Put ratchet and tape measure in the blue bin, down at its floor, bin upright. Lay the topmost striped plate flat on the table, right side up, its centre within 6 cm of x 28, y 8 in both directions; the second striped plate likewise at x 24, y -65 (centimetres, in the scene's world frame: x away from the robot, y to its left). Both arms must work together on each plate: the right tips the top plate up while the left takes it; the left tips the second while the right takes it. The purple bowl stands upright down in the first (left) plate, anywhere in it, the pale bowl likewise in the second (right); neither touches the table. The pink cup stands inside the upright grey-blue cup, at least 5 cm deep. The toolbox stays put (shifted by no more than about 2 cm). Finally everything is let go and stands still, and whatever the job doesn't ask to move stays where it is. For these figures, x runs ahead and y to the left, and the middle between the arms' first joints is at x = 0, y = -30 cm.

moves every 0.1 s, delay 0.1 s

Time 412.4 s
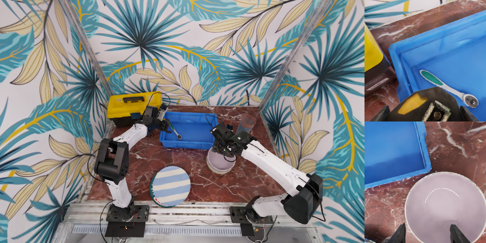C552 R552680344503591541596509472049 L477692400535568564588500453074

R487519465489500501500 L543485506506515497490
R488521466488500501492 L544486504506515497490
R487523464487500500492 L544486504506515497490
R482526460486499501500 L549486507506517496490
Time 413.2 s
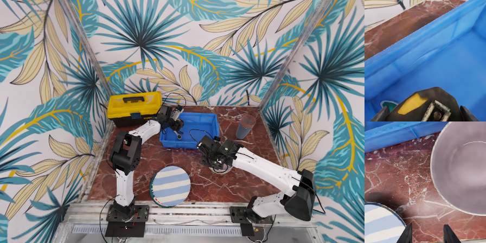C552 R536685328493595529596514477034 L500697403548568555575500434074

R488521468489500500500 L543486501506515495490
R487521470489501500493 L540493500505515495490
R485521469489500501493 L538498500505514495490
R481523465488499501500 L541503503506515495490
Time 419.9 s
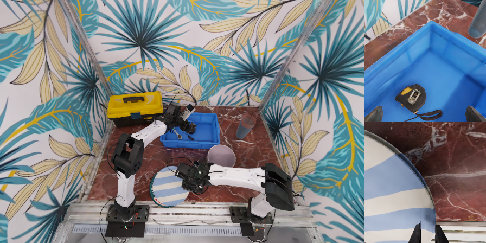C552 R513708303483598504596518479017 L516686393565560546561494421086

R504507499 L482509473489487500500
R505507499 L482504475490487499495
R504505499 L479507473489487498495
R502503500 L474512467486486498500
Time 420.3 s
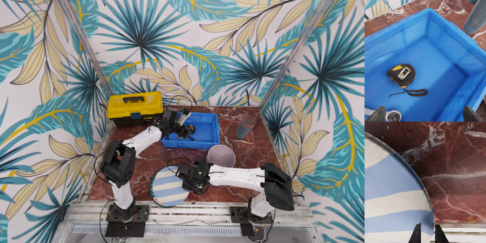C552 R514709303483599504596517479017 L511685382563563546568484428081

L479511475488488499500
L477511476488488498495
L474514474487488498495
L469518466484488498500
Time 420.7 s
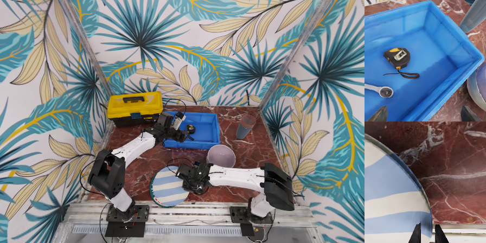C552 R514710303483598504596517479017 L506683372563564545572474436077

L476514474487490498500
R498500501 L475514476486491497494
R495501501 L473517473484492496494
R491501502 L468521466482493496500
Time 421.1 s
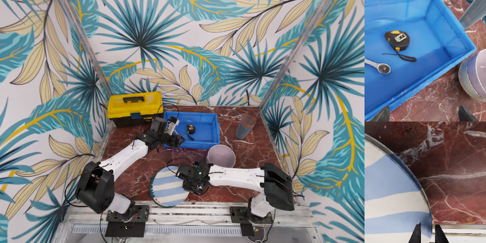C552 R514710303484599504596517479017 L499682363563564544575465444072

R490500502 L474519472484494497500
R488498503 L475518472484496496495
R487499503 L474521470483497495495
R485499503 L468524465481496494500
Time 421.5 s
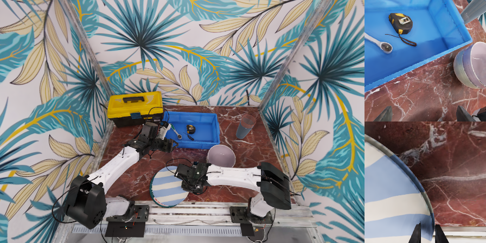C552 R513711304485599504597516479017 L490683354565565541575455452067

R487498502 L475522470483497495500
R485498503 L477520470483499494495
R483498503 L475522468482501493495
R481498503 L469525463480501492500
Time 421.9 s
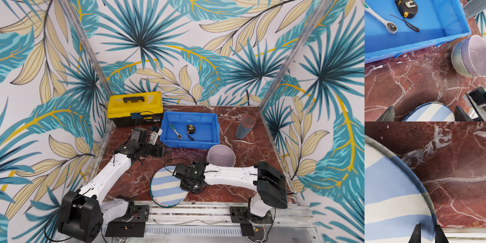C552 R511711304486599504597515479017 L481684346568564537573445461063

R482498503500500503500 L477522467482502494500
R482498502500500503500 L479522465482504493495
R481498502500500504500 L478522463482506491495
R479498503500500504500 L471524460480505489500
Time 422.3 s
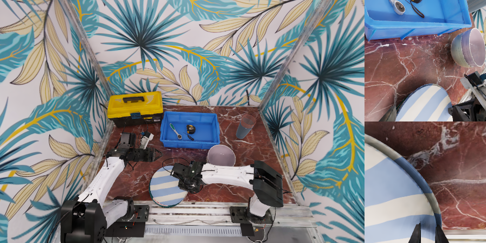C552 R510712305487599503597514479017 L472687340572563531570436468059

R480498502500500504500 L480522464482506490500
R478498502501500504500 L483522462482507489495
R478498502500500504500 L482519460482508487495
R477498502500500504500 L475519458481507485500
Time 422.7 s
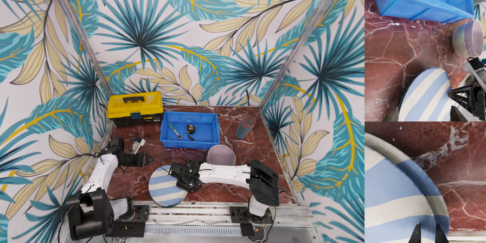C552 R507712306487599503597514479017 L462692333576561523565428475054

R480497501500500504500 L485512465484507487500
R481499501500500504500 L488506467487509486500
R482500500500500504500 L488503469488509486500
R481502500500500504500 L484506469485507486500
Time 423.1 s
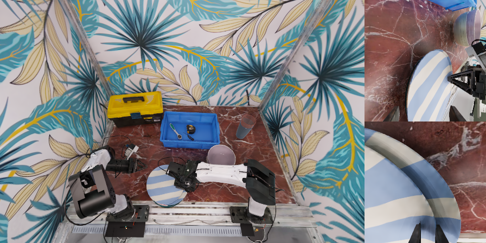C552 R505712306486599504597514479017 L453697326582556515558420481053

R483502500500500503500 L489505470486507488500
R485502500500499503500 L495504471487508489494
R487502499 L499504474487508489494
R488502499 L500505475486507489500
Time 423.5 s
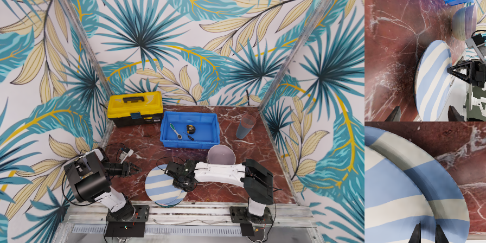C552 R503712307486599504597515479017 L447701322585551511552416483049

R488502499 L501504477486506490500
R488502499 L502502478486505490500
R488502499 L504499480487504490500
R488502499 L507499482487503490500
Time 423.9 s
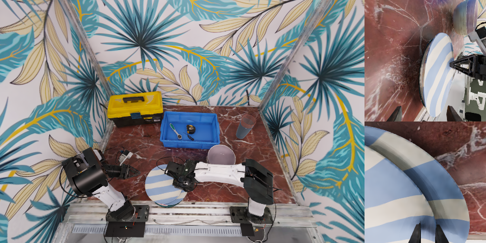C552 R503712307486599504597515479017 L446704320587549507550415483048

R488502499 L509500483487503491500
R488501499 L510502483486503491500
R488501499 L510502483487503491500
R488502499 L510501482487502491500
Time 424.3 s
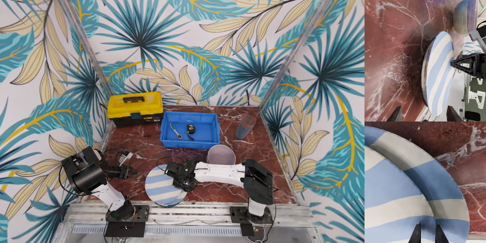C552 R503712307486599504597515479017 L445705320587548507549414483048

R488502499 L509499483487502491500
R488502499 L509498483487502491500
R488501499 L509497483487502491500
R489501499 L509497483487502491500
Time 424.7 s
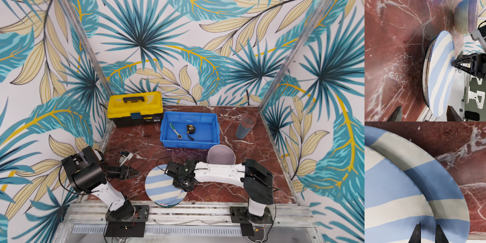C552 R503712307486599504597515479017 L446706320587548506548414484048

R488501499 L509496485488502492500
R489502499 L507494488491502494500
R489502499 L505493492494501496500
R490501499 L504494494496501497500
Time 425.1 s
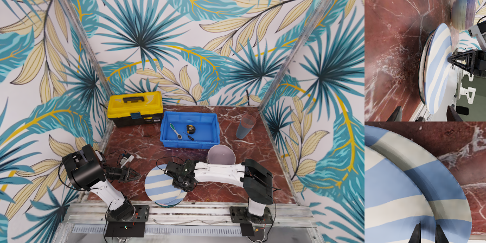C552 R502712307485599504597515479017 L447706317590544501544411490048

R491501498 L503496497497500498500
R492501498 L501498499
R495501498
R497501498
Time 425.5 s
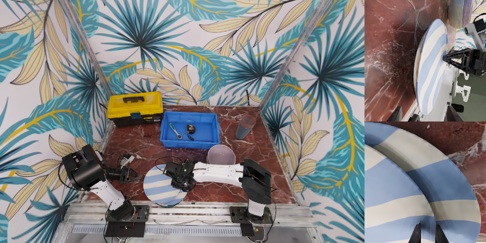C552 R500713307484599504597517480017 L448705315591542500542410492048

R498501499
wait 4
R500502498
R501503499
R501504498
R501506498
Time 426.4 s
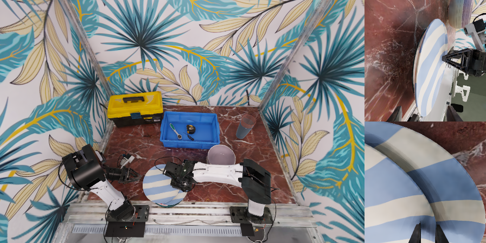C552 R500713307483598504596517480017 L448705315591542500542410493048

R502506498
R503505498
R504505498
R505505498
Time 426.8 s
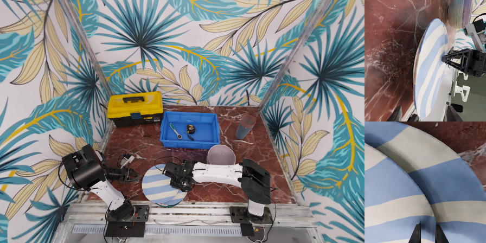C552 R499713307482598505596519480017 L448705315591542500542410493048

R505505498
R505505498
R505505498
R505505498
R508509497499501497500
R510513496498501496500
R513517496498501494500
R515519495497500493500
R516520495497500493500
R518523494497500492500
R519525494497500491500
R520526493497500491500
R522528493496500490500
R523530492496500489500
R524529492496500489500
R523529492496500489500
R523529492496500489500
R523529492496500489500
R523529492496500489500
R523529493496500489500
R523529493496500489500
R524529492496500489500
R524529492496500489500
R525529492496500489500
R525529492496500488492
R526530492496500488492
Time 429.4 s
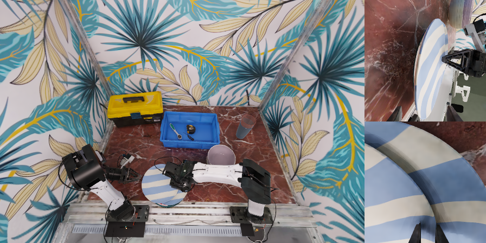C552 R498713307481598505596519480017 L448705315591542500542410493048

R526530492496500488492
R527530491496500487490
R527530491496500487490
R528530492496500487490
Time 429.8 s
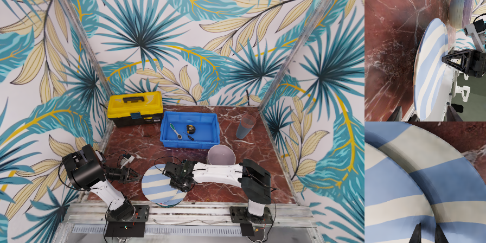C552 R498713307481598505596520480016 L448705315591542500542410493048

R528530492495500487490
R529530491495501487490
R529530491495501486490
R529530491495500486490
R529530491495500486490
R529530491495501486490
R526527492496500488514 L502504501
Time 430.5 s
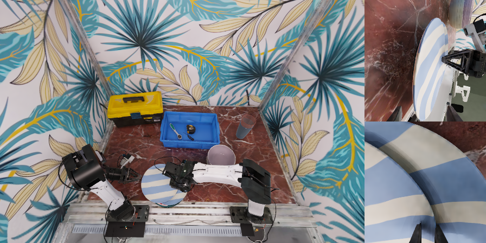C552 R498713307480598505596520480016 L448705315591542500542410493048

R522524493496500489500 L505508502499500499500
R519521494497500491496 L508511502
R517517495498500492488 L511511502
R516517495498500493494 L509508501
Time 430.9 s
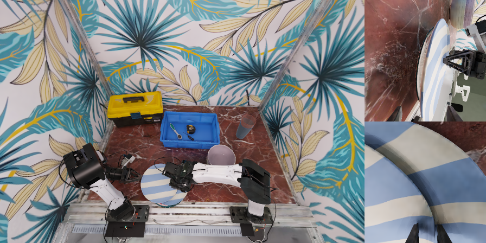C552 R497713307480598505596521480020 L449707316591542499542409493048

R519515495498500492500 L508507502
R516513496498500493500 L508506501
R515511496498500494500 L510506500
R515511496498500494500 L508504500
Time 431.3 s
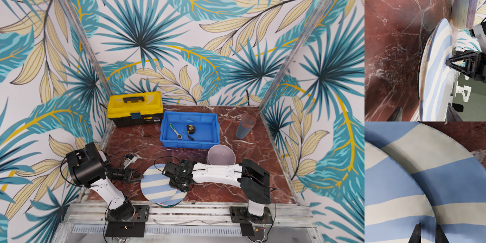C552 R497713307479598505596522481017 L450709316591542499542410493048

R515511496498500494500 L508504501
R515511496498500494500 L508505501
R515511496498500494500 L509505500
R515511496498500494500 L507503501
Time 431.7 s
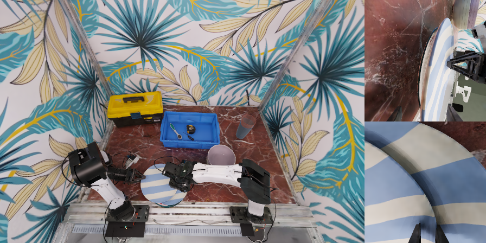C552 R497713307479598505596522481017 L453711316591542498542410493048

R515511496498500494500 L504502501
R515511496498500494500 L503501501
R515511496498500494500 L503500500
R515511496498500494500 L503500499
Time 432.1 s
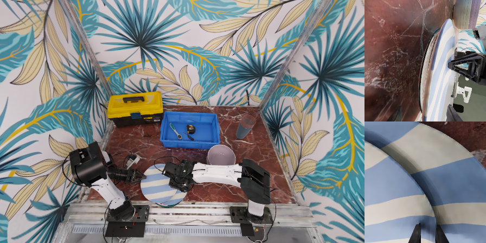C552 R497713307479598505596522481017 L453711316590543499542410493048

R515511496498500494500 L503500499
R515511496498500494500 L502500499
R515511496498500494500 L501499500
R515511496498500494500 L501499500500499499460
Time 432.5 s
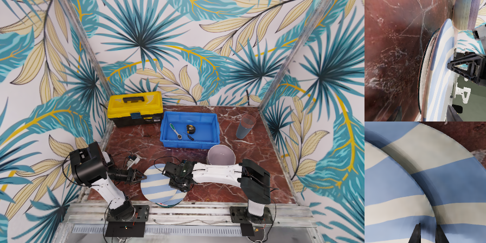C552 R497713307479598505596522481017 L454712316591542500542409494048

R515511496498500494500 L501500500500499499460
R515511496498500494500 L500500500500500500473
R515511496498500494500 L500499500500500500494
R515511496498500494500 L500499500500500500495
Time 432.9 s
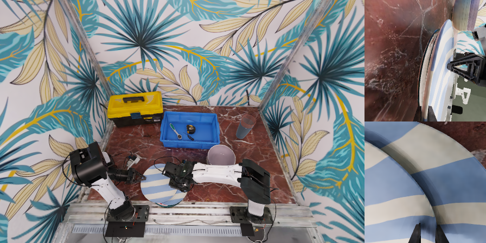C552 R497713307479598505596522480017 L454712316591542500541409494006

R515511496498500494500 L500499500500500500495
R515511496498500494500
R515511496498500494500
R515511496498500494500
R515511496498500494500
R515511496498500494500
R515511496498500494500
R515511496498500494500
R515511496498500494500
R511507497499500495500 L500495500
R507503498499500497500 L500491500
R503498499500500499500 L500486500
R500493500500500500500 L500482500
R505478499 L500473502499495495495
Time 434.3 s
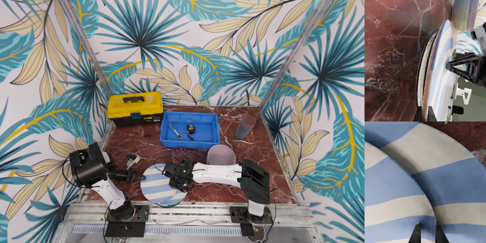C552 R497713307479598505596522481017 L454710316591542501542410493006

R509462498 L499465505499490491495
R516449497501500502500 L497461508499484489496
R523440495501501503500 L496458513499477486496
R525448493502502506505 L492461516499473486496
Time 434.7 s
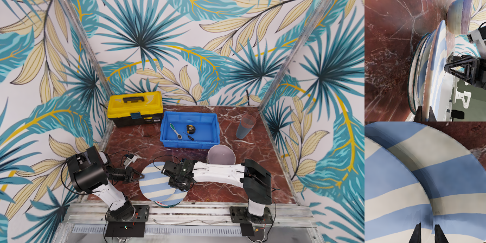C552 R497708307478598505596522481016 L453705317591541507542409493005

R523461493503503508505 L488467517498471486496
R523476492504504509506 L481474515497470488496
R524486492504505509500 L476479515497470489496
R518489495506506513506 L470483514497469490496
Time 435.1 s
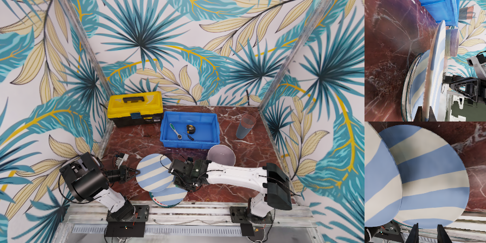C552 R502698304471595507593530480023 L447699321588537531538408501005

R513488498508507517505 L467486514498470491496
R510490499509508520507 L464489513498470492496
R507490500509508521505 L461492514499470494496
R504490501510509522506 L457494515500470495496
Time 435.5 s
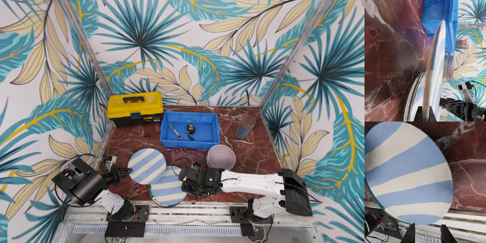C552 R507699300462592512589540478030 L438698323578536551534407513005

R502489502510509523500 L454495515501470496496
R502489503510509523506 L451496515502470497496
R502488504509509523505 L448496516503469498496
R500486505509509522506 L448501516504470499496
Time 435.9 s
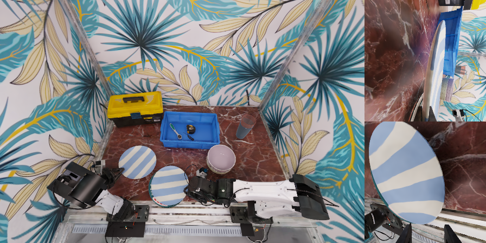C552 R511703297447582521579557477038 L424701325560539570529408527005

R499485505508509521500 L449507516505471499496
R498484507507508517500 L461505514506478498496
R499484508506507516500 L470509512507484499496
R499484508506507514500 L476510512509488499496
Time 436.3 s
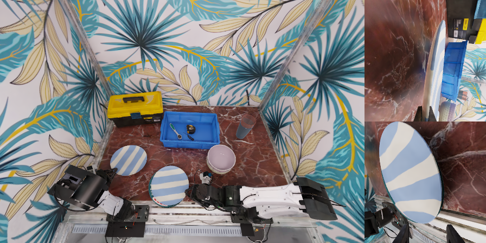C552 R512703296437573527569569477043 L413707327543544579523410537005

R501486506505506512500 L481509510510490499496
R501486506505505511500 L484508509510493499496
R501486507504505510500 L484503510511494501496
R502487507504505509500 L486501509512495501496
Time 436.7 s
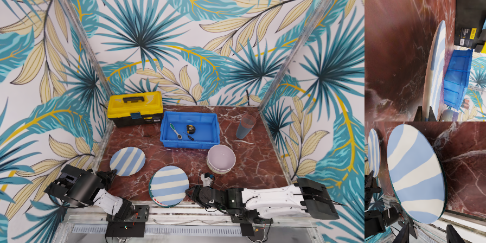C552 R512703296433567531563574477043 L411714328539544581520410540005

R501488506504504507500 L488498508511495501496
R501488506503504506500 L489498507510496502496
R501488507503503505500 L489500506508497503496
R502489507503503505500 L490501506508497503496
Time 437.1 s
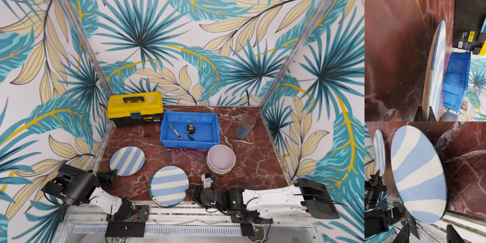C552 R512703296431565532561576477043 L410716329538541583518409537005

R502489506503503505500 L490500505507497502496
R502491506502503504500 L491498504506497503496
R501495504501502502500 L491497504505498503496
R501499502 L491497503505498503496
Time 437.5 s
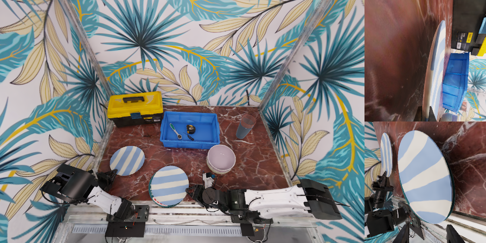C552 R512700297429561535557579477043 L410716329537539584517408535005

L491499503503498504514
L491501503501498504506
L492503503499498505512
L494504502497499505505
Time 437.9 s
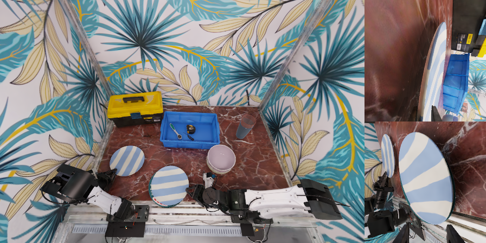C552 R512700297429561536557579477043 L409717329536539585517408535014

L494503502497499505510
L493502501498500506506
L494502501498500505500
L495503500498501505500
